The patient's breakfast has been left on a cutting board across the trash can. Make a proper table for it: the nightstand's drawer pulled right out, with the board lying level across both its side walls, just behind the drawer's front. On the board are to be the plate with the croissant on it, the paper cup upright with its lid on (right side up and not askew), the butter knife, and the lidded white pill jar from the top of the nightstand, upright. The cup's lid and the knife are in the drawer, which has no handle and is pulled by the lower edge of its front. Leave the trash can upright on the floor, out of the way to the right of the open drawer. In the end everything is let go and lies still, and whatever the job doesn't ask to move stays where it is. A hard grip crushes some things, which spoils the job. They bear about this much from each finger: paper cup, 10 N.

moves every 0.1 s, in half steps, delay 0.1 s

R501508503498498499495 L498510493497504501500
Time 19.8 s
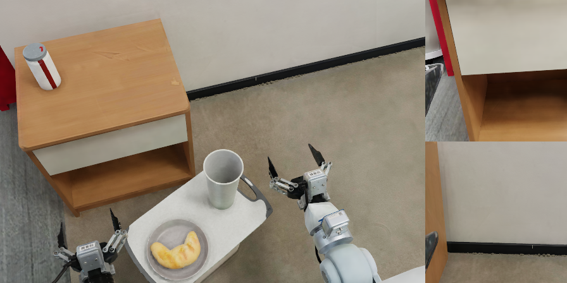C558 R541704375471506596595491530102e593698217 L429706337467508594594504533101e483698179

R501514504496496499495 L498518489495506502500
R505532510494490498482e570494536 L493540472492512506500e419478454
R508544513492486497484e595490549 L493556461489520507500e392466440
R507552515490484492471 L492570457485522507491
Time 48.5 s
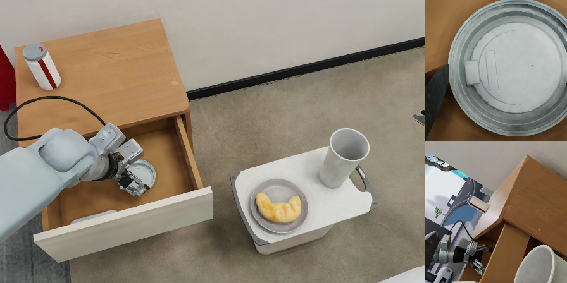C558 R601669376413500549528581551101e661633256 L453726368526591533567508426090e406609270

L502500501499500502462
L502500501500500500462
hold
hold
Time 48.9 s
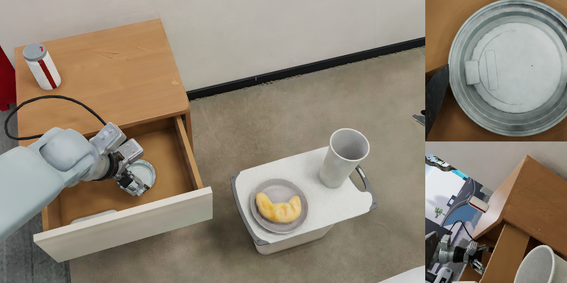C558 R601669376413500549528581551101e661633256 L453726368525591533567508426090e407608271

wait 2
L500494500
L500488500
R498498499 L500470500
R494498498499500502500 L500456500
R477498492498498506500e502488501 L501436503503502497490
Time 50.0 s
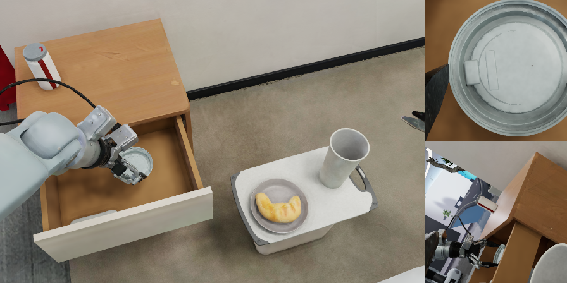C558 R594668373412497547524583550101e661631256 L453710368529590534567506426090e405599266

R433494472494496511500 L497424503505500491490
R434492470493496513500 L501426504505502491490
R432494471493496513500 L506430502505502491490
R430492471494496511500 L503430503505502491490
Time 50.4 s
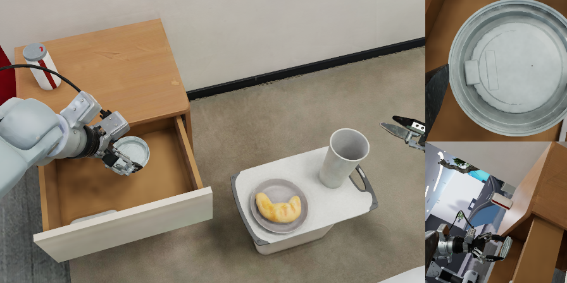C558 R582666369411492546516587547101e661632255 L453697368535587536566504425090e403594260

R452494479495496507500 L504452501503502492490
R454494479497496509500 L509460503505502491490
R443494480496498511500 L515458501507502487490e495488483
R427494472494494511500 L520452498507502486490e495488479
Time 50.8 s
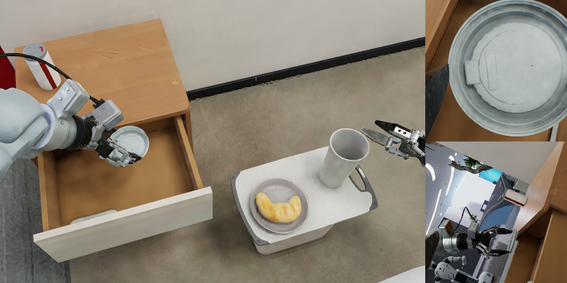C558 R569665364411486544508590544101e661632255 L456686368542582538565501424090e402592256

R450494480495496507500 L511470498505502491490
R452494481495496507500 L518480496504502489490
R442492477496496511500 L531478496507504481490
R428492470495494513500 L536478494509504480490
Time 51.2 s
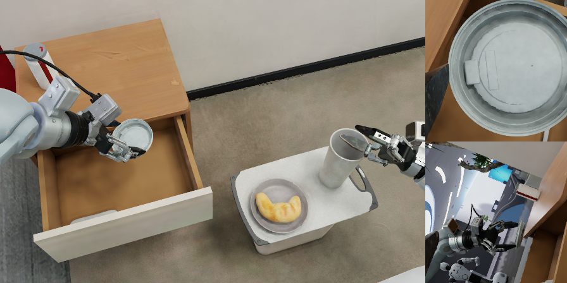C558 R560664361411483543502591541101e661631258 L459680368549577540564499423090e400592253

R452496479495496507500 L524490494505502487490
R452494479495496507500e498502518 L527488495505504487490
R442492479494496511500 L534484495509504482490
R427492472493494513500 L539484493510504478490
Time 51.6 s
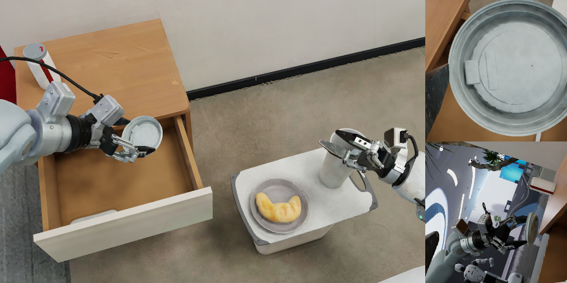C558 R549662357412478541495592538101e660630264 L465677367559569543562496422090e398595251

R452494479495496507500 L526492492505502487490
R450498480495494507500e483458579 L525490494505504487490
R440494485494496511500 L536480496509504480490
R424498475493492508500e424412672 L539484493508504477490
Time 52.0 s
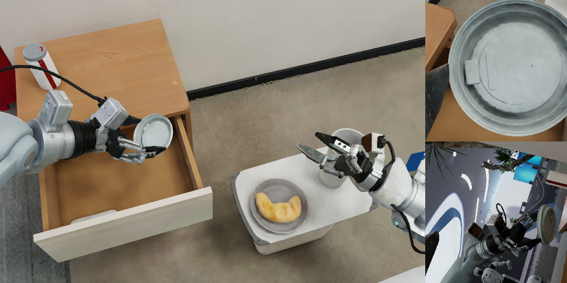C558 R538659355413471541486592536101e657623280 L471674366568558545559493420090e396599249

R448516473493492502500e463486568 L524494494505502487490
R457506489493496508500 L532488492506504483490e491532495
R442494501493496514500 L548476491511506474490
R449496495497494509500e472522543 L537486492507504479490
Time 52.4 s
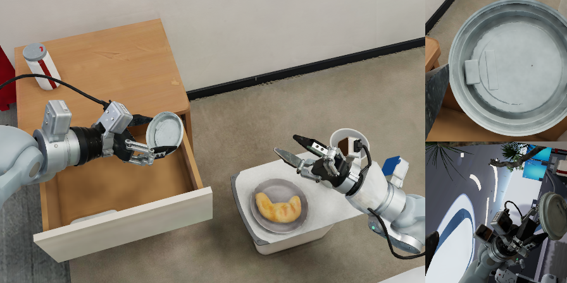C558 R527659352414468539479593531101e646614302 L478670364576546546556489418090e395604248

R470504502496496505500e495530509 L539486493507504479490
R482500515495500507500 L551474493513506471490
R485500507 L560476485511508468490
R495502502 L560478485511508468490
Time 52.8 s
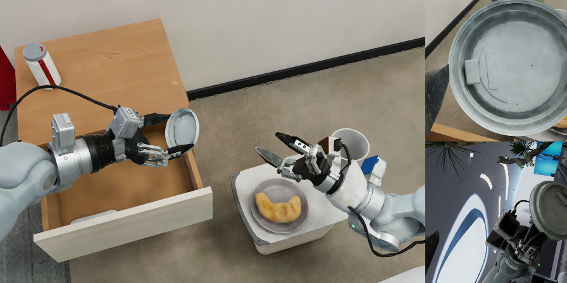C558 R520658352414464538474592528101e642618309 L488665363585527546550486415090e394612250

R501502503e518520479 L562474488514508467490e504558518
Re519522475 L560478487512506466490e507564522
R506500506 L552480491511506470490
L546484491511506476490
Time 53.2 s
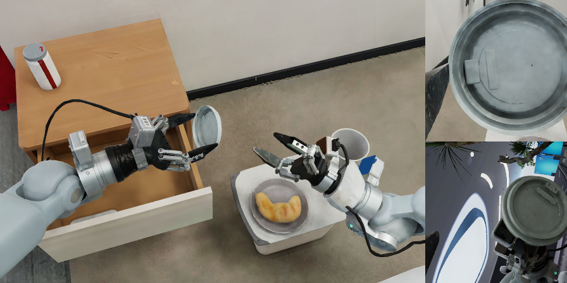C558 R520658352414464538474592528101e643620307 L500660360591501543542483411090e395622254

L536484496509504480490
L520492498504502489490
L515494499503500491490
Re509510486 L515490499504500489490
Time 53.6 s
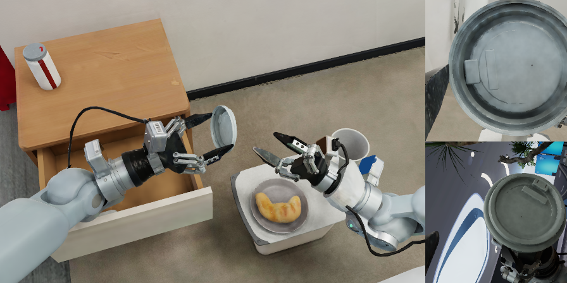C558 R520658353414464538474592528101e643620307 L507656359591487540538484409090e398629258

Re508510488 L518494498503502491490e507534505
L513494498503502492490e506534502
L511492500503502491490
L509494499502502494490
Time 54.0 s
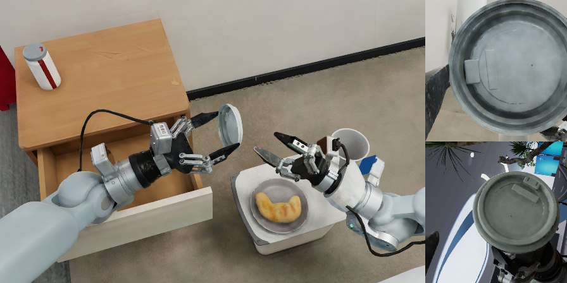C558 R520659353415464538474592528101e644621306 L510655358590481538536483408090e399633259

L508496501502500494490
L510494501505500493490
L511498500
Le502520494
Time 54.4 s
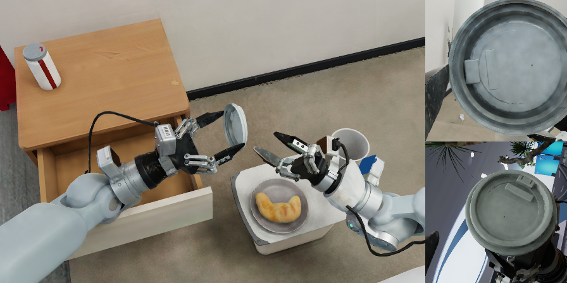C558 R520659353414464538474592528101e644621306 L512654358590476537534484407090e400636260

L499496502e499518491
L497498503
hold
hold
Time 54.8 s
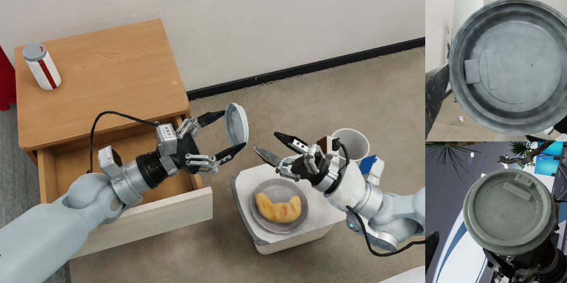C558 R520659353414464538474592528101e644621306 L512654358590476537534484407090e400638259

hold
R496498501
R490496503
R478492507
R468488508
R463484508
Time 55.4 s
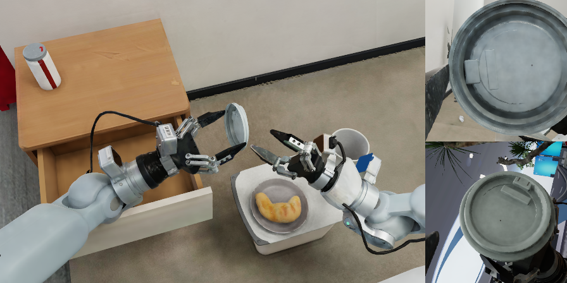C558 R517658354415465538474593528101e643621307 L512654358590476537534484407090e400638259

R466484507
R475486506
R480488503
R482490504
